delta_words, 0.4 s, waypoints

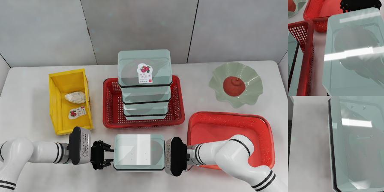R 72 884 274, -42 88 24, 6 -23 97, 19. L -116 880 278, 64 74 20, 4 22 -97, 20. Camera 967, -1 87 50, 100 1 0

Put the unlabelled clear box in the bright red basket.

R right 62 up 72 away 20 ccw 1 tipleft 1 close 1 L right 78 up 72 away 24 tipaway 1 cw 1 tipright 1 open 1
